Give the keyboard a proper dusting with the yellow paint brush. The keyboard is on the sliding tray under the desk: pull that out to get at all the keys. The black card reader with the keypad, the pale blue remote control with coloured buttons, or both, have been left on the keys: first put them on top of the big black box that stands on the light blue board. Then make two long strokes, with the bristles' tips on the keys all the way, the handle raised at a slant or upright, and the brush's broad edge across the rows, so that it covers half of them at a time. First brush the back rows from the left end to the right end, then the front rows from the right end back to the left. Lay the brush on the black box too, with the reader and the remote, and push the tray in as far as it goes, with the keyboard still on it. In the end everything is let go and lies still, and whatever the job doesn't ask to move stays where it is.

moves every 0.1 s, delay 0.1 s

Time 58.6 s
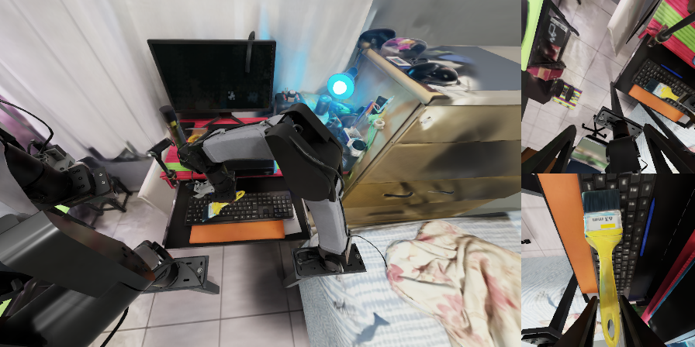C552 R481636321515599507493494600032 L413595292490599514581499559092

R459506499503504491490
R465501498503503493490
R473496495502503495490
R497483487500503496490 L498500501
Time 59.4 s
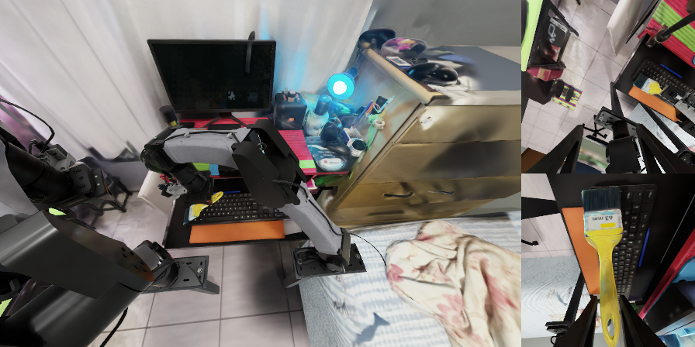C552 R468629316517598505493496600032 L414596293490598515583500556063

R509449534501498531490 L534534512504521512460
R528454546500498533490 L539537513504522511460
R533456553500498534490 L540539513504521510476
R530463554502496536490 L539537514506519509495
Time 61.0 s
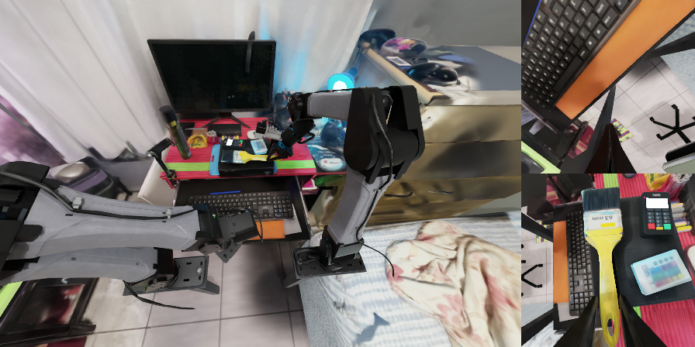C552 R516621358443582496503507600032 L485650286500598521574514434000

R497516506500500501490 L513544496505517507500
R497513508 L510544504506512503500
R497512508 L511545508506509500500
R497511507 L511536511507506496500
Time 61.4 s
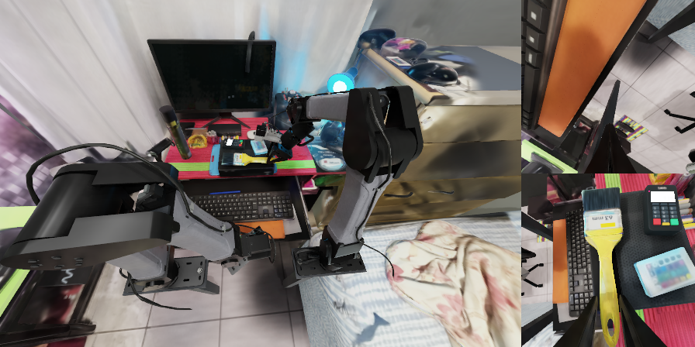C552 R516623357443582495502508600032 L488665282492598519561520423000

R497511507 L510527512507505495500
R497510507 L508516512507504494500
R497510508 L503511511507503496500
R497508506 L498507509506502498500
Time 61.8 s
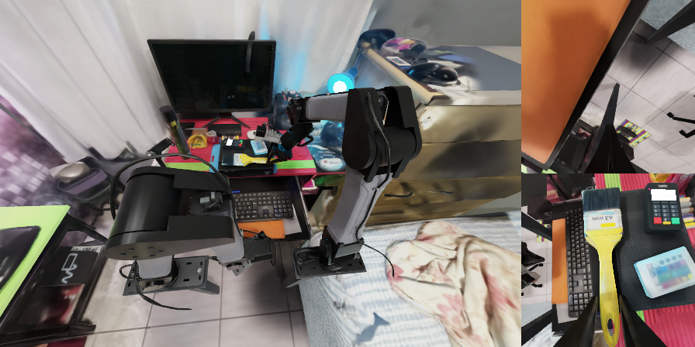C552 R516624358443582495502508600032 L492674283496598520559519421000

R498504504 L495505508506502500500
R499500503 L492503508506501501500
L490502508505501502500
L490502507505501502500
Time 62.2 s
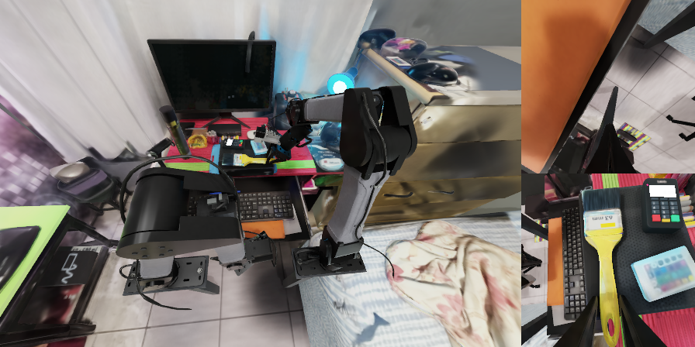C552 R515626359443582496502506600032 L494675283499598521559518421000

L489502507505501503500
L490502506505501503500
L494501505503501502500
L497500503
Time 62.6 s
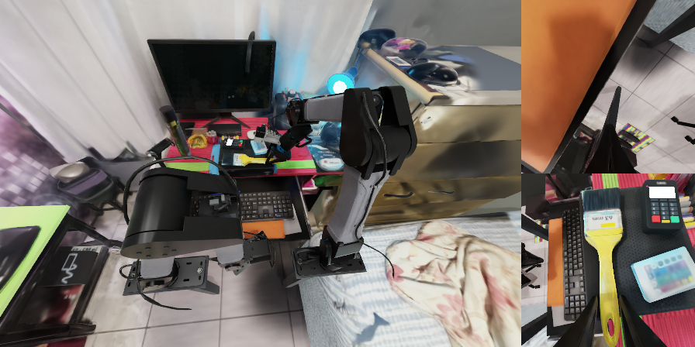C552 R515626359442581496502507600032 L491676284497597524558521421000

hold
hold
hold
hold
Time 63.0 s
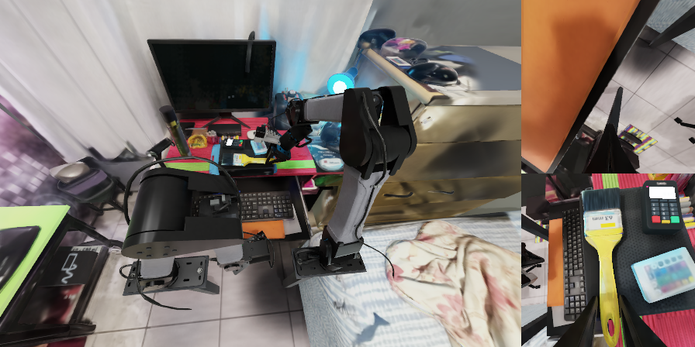C552 R515626359442581496502507600032 L491675285497597525557523421000

R500499500499500500527 L508498518503502497500
R500499500499500500527 L517496536506504495500
R500498500499500500523 L516493555511503496500
R501498500 L515492564514504497500
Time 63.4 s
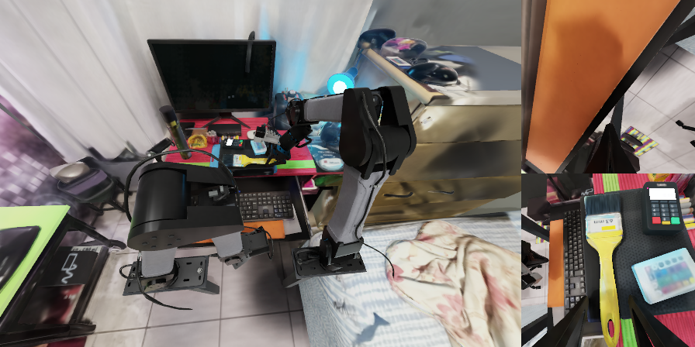C552 R515626359441581495502507600057 L491675291497596526558523422000

R502481495498500498500 L514490572517503497500
R503464490496500498500 L513488578519502497500
R507452491499500498500 L515489575516502496500
R511446491501500499500 L516490570513503495500
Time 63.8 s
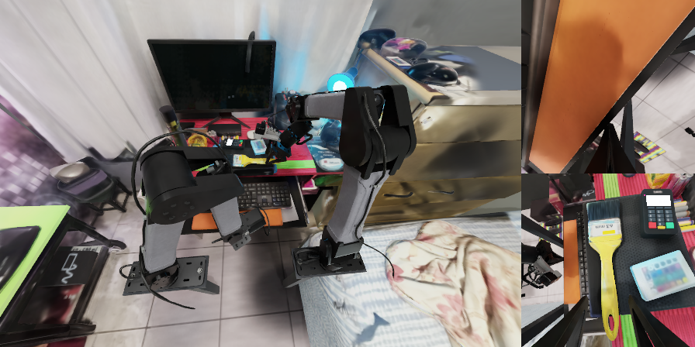C552 R515620359442581493502510600057 L489676308497595532558527423000

R525449478 L516489567512503495500
R538453468 L515489566512502495500
R536464465 L516489558511502495500
R527475466 L516489551511502494500
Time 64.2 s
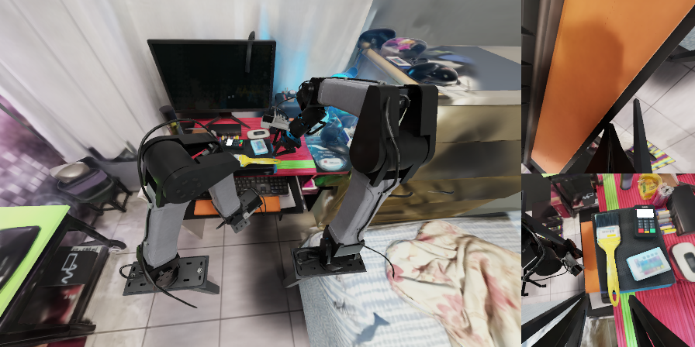C552 R524606356441581498505506600057 L488676323496594535558531424000

R515488470498497499500 L515490545510502495500
R510494474498497499500 L514490542508502495500
R506495479499497499500 L512491541507501496500
R505493484 L509492540506500497500
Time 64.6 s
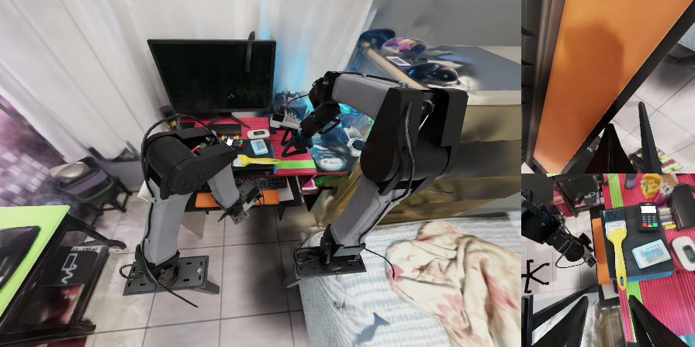C552 R527604352442581496504508600057 L487676329496593536557532424000

R504493487 L507492532506499497500
R504494488 L506490531509497497500
R503494488 L505491511507497498500
R503494489 L503493491504498499500
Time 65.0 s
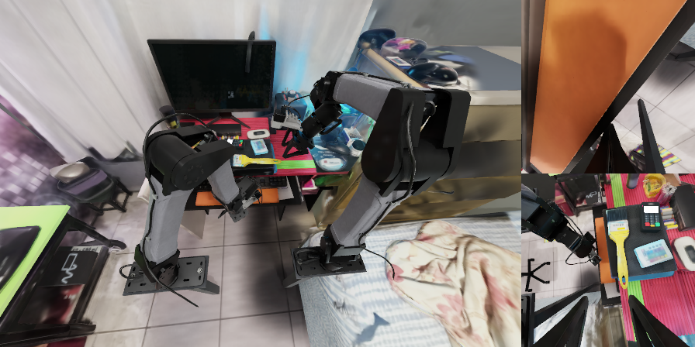C552 R528604350442581495503508600057 L486677330496595532555529422000

R502495490 L504485475504498500530
R502498494 L508476461503498498530
R502501497 L516471470504498496519
R502502499 L514473481504496495500
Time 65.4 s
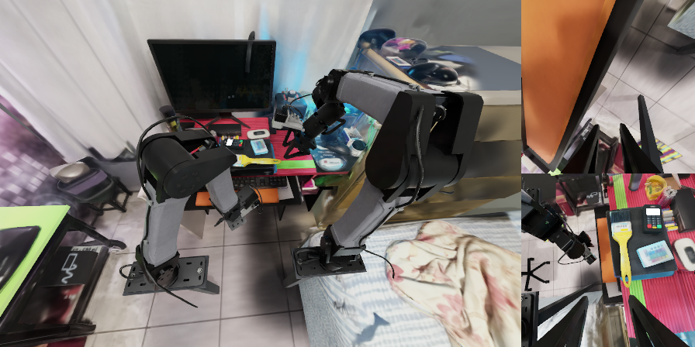C552 R528602348442581495502507600057 L486673319495594535553532421029

R501502500 L507482488502495497500
L501488488500496499500
L502490490500497499500
L504491493
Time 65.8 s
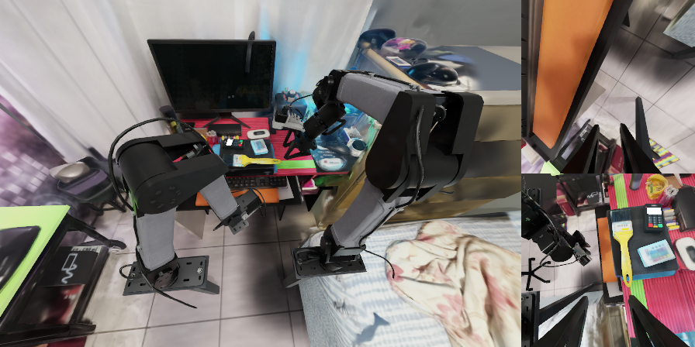C552 R528602348442581495502507600057 L487670317495593536555533423029

L504491496
L505492497
L505492498
L505493498
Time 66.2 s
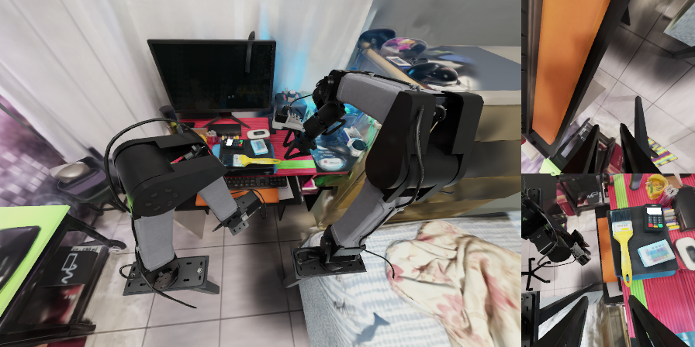C552 R528602348442581495502507600057 L486670316494593536556533424029

L506493499
L505494499
L503497499
hold
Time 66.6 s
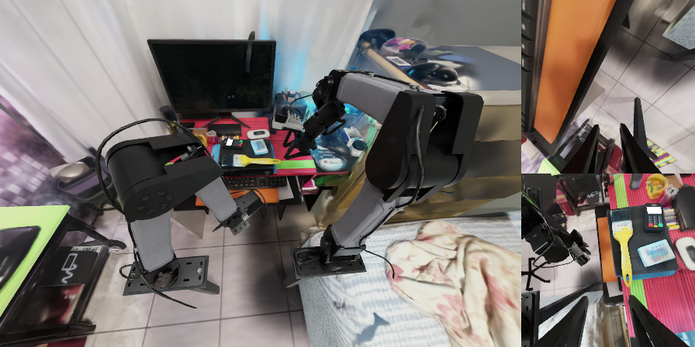C552 R529602348442581495502507600057 L488668316495593537557533425029

hold
hold
hold
hold
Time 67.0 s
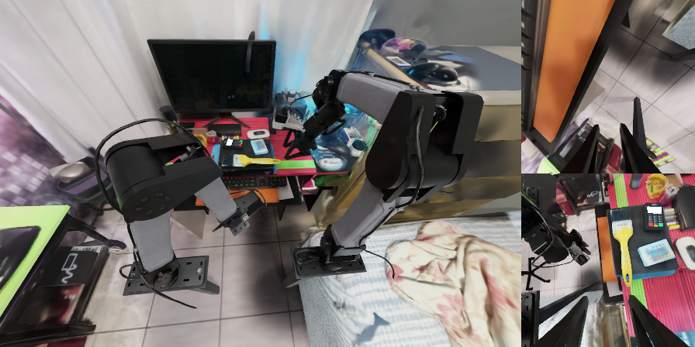C552 R529602348442581495502507600057 L487668315495593536557532425029

hold
hold
hold
hold
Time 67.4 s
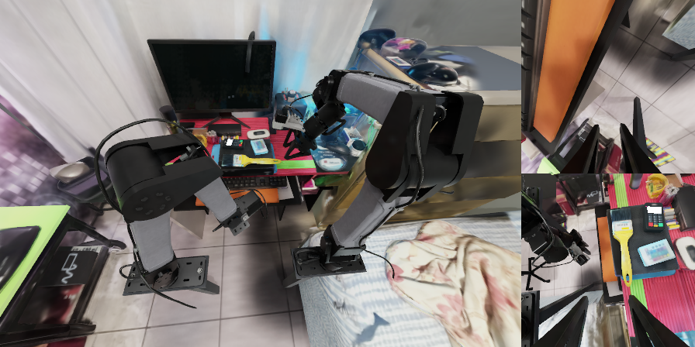C552 R529602348442581495502507600057 L487668315495593536557532425029

hold
hold
hold
hold
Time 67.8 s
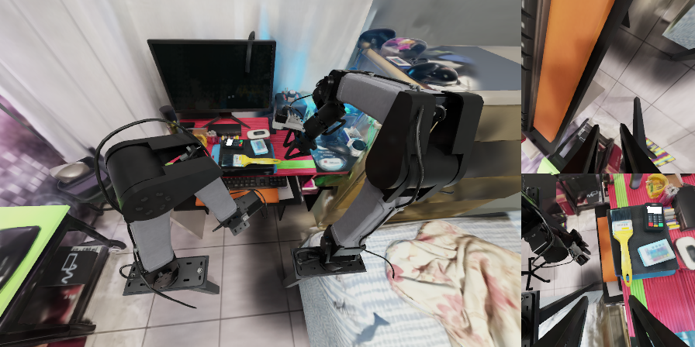C552 R529602348442581495502507600057 L487668315495593536557532425029

hold
hold
hold
hold
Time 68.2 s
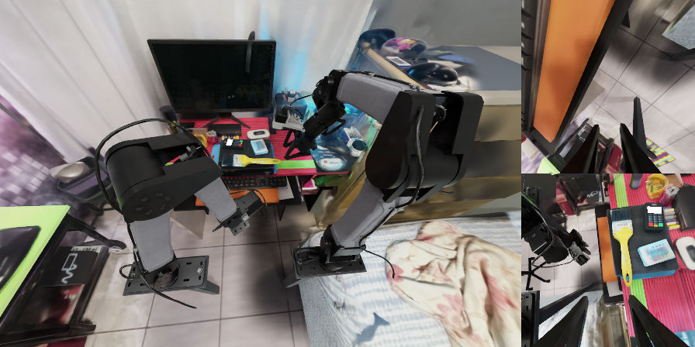C552 R529602348442581495502507600057 L487668315495593536557532425029

done
